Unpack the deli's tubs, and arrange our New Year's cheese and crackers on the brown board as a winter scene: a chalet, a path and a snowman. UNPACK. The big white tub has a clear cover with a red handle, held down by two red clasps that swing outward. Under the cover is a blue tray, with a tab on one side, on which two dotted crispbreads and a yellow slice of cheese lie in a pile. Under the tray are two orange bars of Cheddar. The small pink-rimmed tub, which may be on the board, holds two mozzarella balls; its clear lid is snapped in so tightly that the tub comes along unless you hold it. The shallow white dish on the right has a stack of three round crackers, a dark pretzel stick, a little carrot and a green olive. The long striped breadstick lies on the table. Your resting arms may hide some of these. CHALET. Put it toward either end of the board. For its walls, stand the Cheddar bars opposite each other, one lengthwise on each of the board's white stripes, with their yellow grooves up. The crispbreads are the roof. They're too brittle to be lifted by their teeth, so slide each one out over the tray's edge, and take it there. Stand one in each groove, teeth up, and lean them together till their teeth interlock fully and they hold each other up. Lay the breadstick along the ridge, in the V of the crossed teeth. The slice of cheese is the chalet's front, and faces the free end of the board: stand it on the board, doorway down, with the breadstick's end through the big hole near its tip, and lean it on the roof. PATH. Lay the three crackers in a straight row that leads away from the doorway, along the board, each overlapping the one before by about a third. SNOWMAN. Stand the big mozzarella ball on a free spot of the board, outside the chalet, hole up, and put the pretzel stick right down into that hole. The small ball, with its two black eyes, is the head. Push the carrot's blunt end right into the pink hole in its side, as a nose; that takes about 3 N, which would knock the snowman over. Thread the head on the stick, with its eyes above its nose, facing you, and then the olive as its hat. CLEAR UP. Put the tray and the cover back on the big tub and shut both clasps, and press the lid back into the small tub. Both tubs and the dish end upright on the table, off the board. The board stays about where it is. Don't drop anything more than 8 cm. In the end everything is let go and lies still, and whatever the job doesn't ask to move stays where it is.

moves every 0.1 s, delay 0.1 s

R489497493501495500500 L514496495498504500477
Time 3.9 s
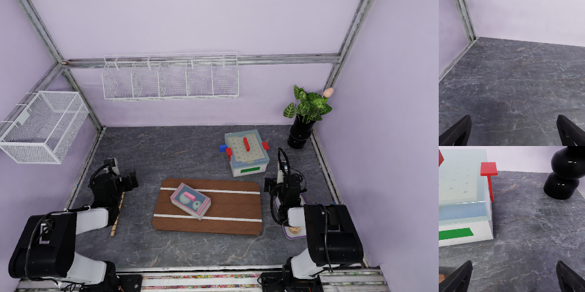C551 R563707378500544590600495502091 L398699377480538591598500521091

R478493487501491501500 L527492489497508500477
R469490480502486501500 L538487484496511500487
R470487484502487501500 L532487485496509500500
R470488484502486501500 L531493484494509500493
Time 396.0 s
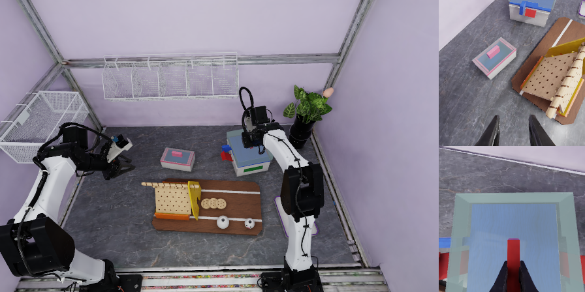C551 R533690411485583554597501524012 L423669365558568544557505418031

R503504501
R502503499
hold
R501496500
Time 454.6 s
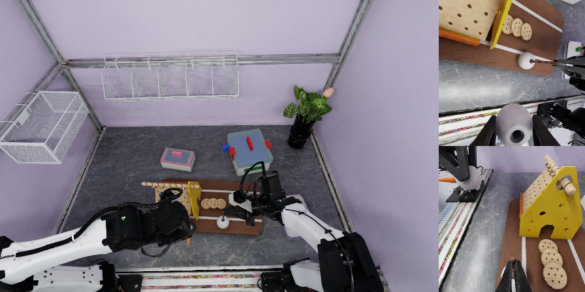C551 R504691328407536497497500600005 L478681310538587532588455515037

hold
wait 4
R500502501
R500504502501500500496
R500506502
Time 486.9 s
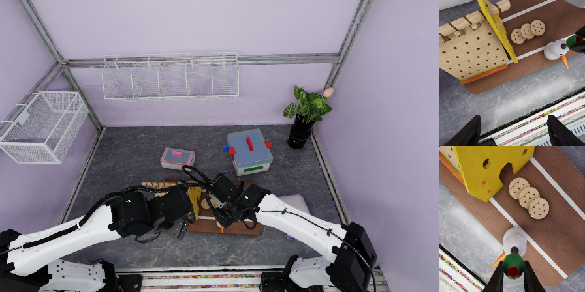C551 R503693328474593525572502569022 L468675316512591539591505459071

R502509500
R503508500
R502506501
R501505501
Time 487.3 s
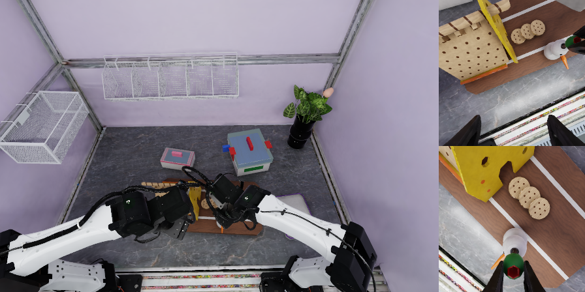C551 R503694328474593525572501569022 L468675316512591539591505459071

R501505501
R502505500
R502504500
R501503500
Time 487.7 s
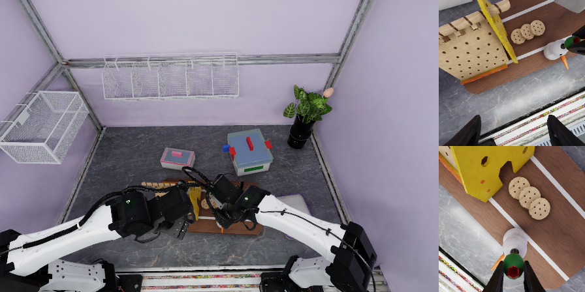C551 R504694328474593525572501569022 L468675316512591539591505459071

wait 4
R499502500
R498503501
R498505501
R499506501
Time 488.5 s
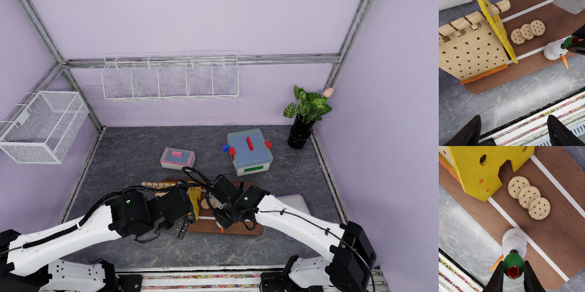C551 R504695328474593525572501569022 L468675316512591539591505459071

R500506500
R499506500
R500505500
R500504500
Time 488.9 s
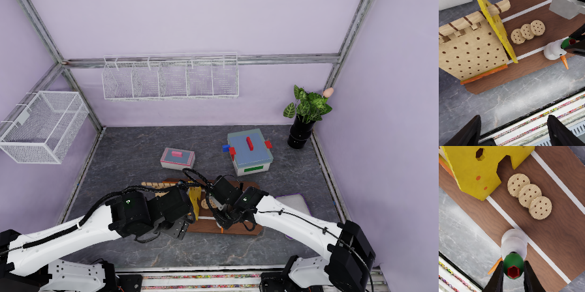C551 R504697328475593525572501569022 L468675316512591539591505459071

R500502500
hold
hold
hold
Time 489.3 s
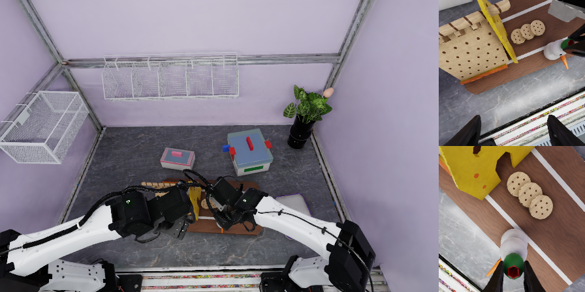C551 R504698328475593525572501569022 L468675316512591539591505459071

R499499500500501500531 L485495501
R500499500500501500531 L472490501501500500500
R500499500500501500525 L464488500
L460490497500501501500
L458496496499503503500
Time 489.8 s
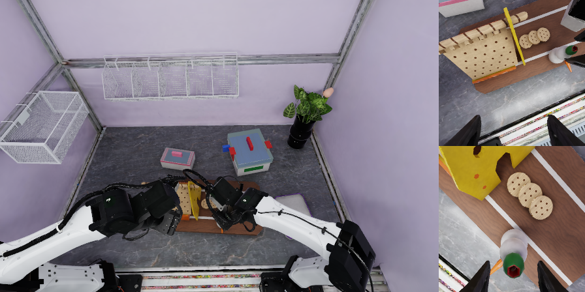C551 R504698328475593525572501569051 L460669318515589543593503462071

L462501496497503505500
L462504497497504505500
L461506498497505504500
L466508499497506504500
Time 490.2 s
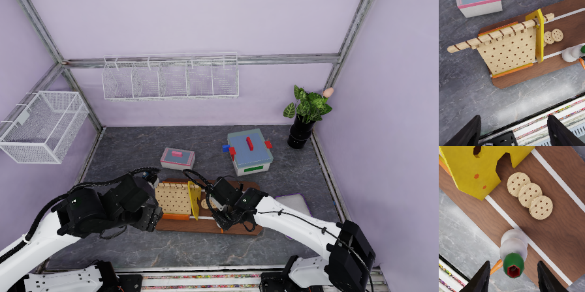C551 R504698328475593525572501569051 L447666319513588545594504465071

R502497498499500499500 L466510500497507503500
R505494496 L469513503497508503500
R506493495498500498500 L472515504497508502500
R506486495 L474516504498510501500
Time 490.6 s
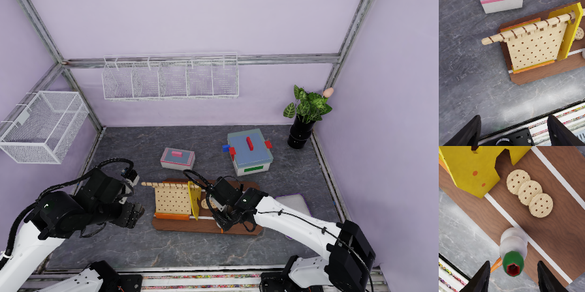C551 R504698327475594524572501569051 L434665321510588546595506468071

R506480496 L474516506498511500500
R507478496 L477516508499511499500
R513471495 L492511507500513498500
R520466494499500499500 L507508505500514498500
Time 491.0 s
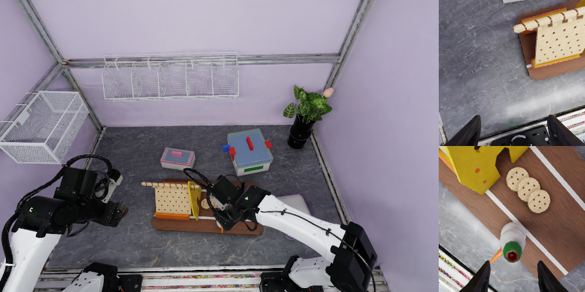C551 R506695326477594523572501569051 L419669323507589544595507471071

R526461499502502501500 L513505503501512497500
R530460503504502503500 L512505503500508497500
R529468502505501504500 L510505503500506497500
R533475503505502503500 L509505503500505497500
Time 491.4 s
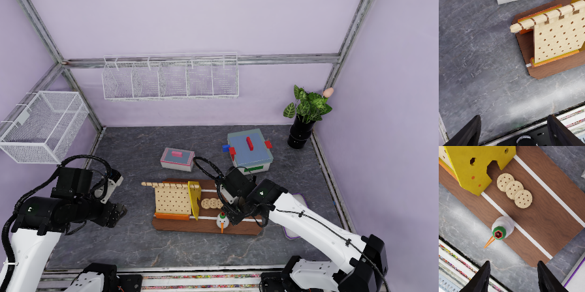C551 R513683328475593528576501565051 L419670323510589544593507464071

R536482504505502503500 L507504503500503498500
R539485505505502503500 L505502502
R541492503505501502500 L503501502
R541500499503500501500
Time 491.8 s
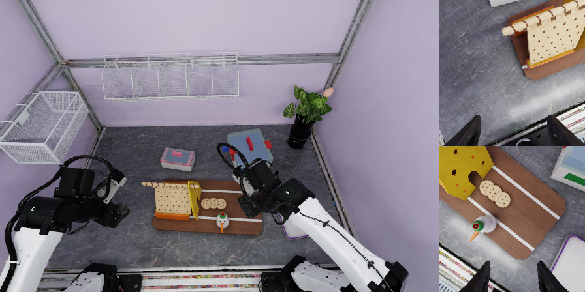C551 R525676332474589536582501558051 L421670324513589544591506460071

R539506497501499500500
R525506496
R518505495500496501500
R515504495500495501500
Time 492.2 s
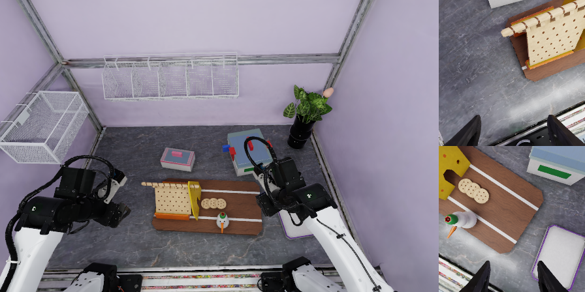C551 R538676333475588541585500552051 L421671324514589544591506460071

R517504496500497501500
R514503496501497501500
R509503495500496501500
R507503495500496501500
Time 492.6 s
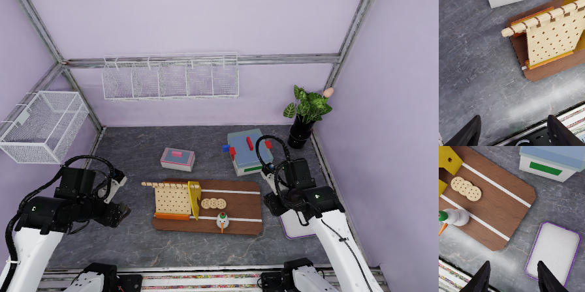C551 R545676334476587542586500550051 L421671324514589544592506460071

R505503496500496501500
R505503496500496502500
R505503496500496502500
R502503495500496501500
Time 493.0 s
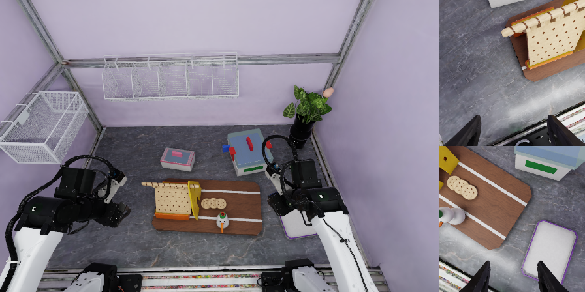C551 R548676334476587543587500550051 L421671324514589544592505461071

R498504494499496501500
R496505493499496501500
R497505494499496501500
R497504494499496501500
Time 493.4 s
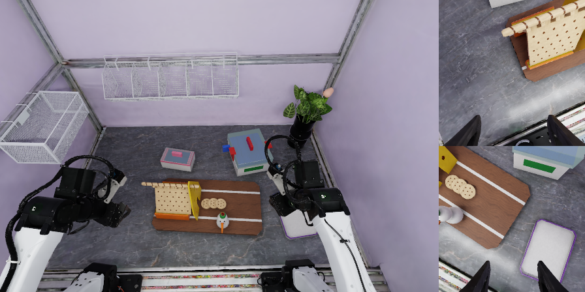C551 R549677334475587542587500550051 L421671324514589544592506461071

R497503495499497501500
R497503495499497501500
R497503495499497501500
R497502496
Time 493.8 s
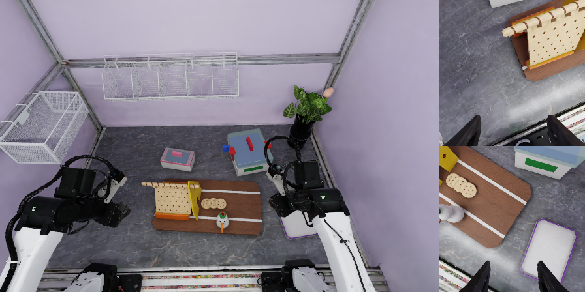C551 R549677334475587542586500551051 L421671324513589544592506461071

R498501497
hold
hold
hold
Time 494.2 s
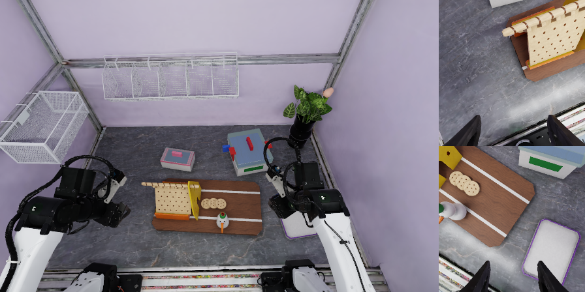C551 R548678333473587541585501553051 L421671324513589544592506461071

hold
hold
hold
hold
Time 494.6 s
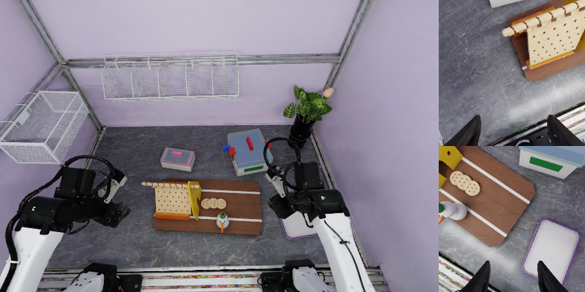C551 R548678333473587541585501553051 L421671324513589544592506461071

hold
hold
hold
hold
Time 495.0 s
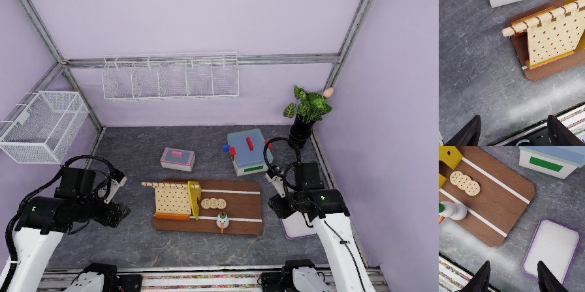C551 R548678333473587541585501553051 L421671324513589544592506461071

hold
hold
hold
hold
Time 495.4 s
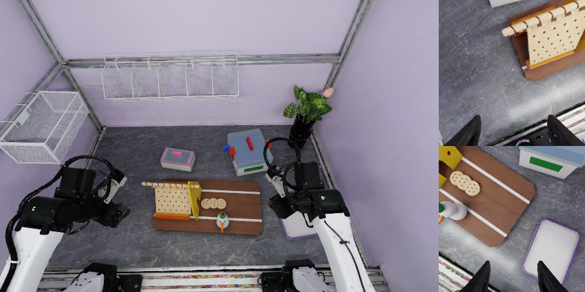C551 R548678333473587541585501553051 L421671324513589544592506461071

done
